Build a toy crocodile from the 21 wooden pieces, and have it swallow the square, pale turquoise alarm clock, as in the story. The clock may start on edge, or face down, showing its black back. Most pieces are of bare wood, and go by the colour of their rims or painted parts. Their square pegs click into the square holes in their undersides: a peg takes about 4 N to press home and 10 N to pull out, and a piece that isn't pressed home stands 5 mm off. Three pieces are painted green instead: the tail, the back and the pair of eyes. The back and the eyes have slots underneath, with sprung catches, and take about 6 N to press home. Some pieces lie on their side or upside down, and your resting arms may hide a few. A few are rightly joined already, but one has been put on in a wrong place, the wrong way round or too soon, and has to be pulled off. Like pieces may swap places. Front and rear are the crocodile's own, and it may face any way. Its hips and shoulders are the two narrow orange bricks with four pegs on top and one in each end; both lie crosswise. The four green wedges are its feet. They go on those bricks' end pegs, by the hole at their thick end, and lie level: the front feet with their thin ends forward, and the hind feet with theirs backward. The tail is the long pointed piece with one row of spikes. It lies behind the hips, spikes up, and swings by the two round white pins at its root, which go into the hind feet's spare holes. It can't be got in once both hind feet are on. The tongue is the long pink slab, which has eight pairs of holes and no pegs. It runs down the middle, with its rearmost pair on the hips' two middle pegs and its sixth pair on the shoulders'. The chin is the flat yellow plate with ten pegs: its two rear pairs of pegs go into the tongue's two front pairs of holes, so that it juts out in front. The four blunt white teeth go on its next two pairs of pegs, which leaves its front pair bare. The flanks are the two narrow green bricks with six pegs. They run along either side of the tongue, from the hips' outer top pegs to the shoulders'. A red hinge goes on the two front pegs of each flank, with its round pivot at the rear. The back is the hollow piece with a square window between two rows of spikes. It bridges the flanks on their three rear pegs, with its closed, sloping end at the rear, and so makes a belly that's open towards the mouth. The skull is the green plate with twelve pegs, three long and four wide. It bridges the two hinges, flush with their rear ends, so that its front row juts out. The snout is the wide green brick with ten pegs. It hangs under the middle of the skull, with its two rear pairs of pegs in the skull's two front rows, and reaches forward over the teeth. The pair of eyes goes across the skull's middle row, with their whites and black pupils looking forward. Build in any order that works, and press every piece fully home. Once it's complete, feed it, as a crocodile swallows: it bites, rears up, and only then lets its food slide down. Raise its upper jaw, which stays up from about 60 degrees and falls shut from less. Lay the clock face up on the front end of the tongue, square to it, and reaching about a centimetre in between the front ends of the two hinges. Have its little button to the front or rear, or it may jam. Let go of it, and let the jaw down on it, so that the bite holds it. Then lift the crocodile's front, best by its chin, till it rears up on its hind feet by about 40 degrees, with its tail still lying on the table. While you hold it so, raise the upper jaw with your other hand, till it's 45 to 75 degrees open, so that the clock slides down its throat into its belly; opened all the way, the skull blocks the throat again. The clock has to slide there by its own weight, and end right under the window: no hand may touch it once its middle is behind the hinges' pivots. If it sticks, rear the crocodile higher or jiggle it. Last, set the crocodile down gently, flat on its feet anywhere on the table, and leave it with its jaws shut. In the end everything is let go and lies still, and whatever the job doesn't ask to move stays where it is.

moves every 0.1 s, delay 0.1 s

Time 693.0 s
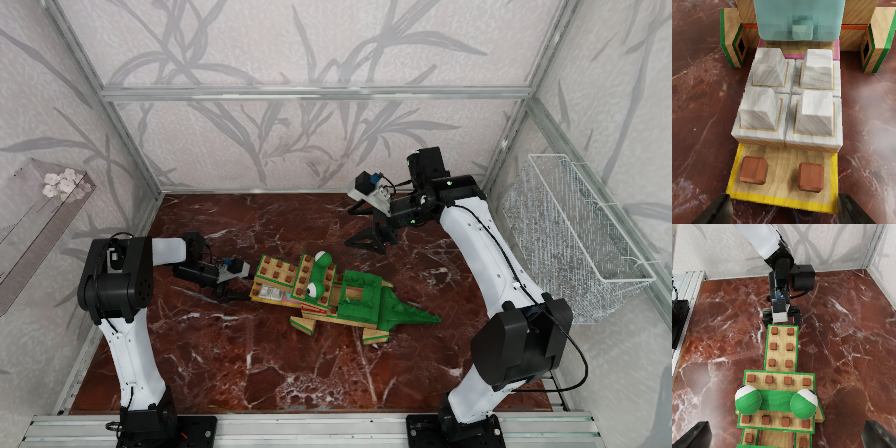C550 R505639362412547509511501599083 L442713368583555499495506400059

R501488491 L510491488494503503500
R501488492 L512481488494503503500
R501488493 L514468487494503502500
R501490495 L516458487495503501500
R500494497 L518447490496502498500
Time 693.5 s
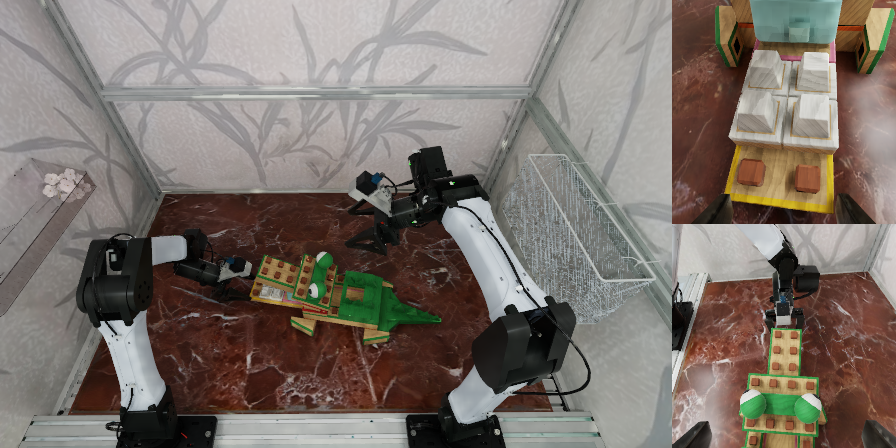C550 R505637360412546508510501600083 L443711366581559496493502400059

L517441495
R500502501 L515440500501500497500
R500502502 L513440503502499497500
R500502502 L515440502503498497500
R500502501 L517440501503498497500
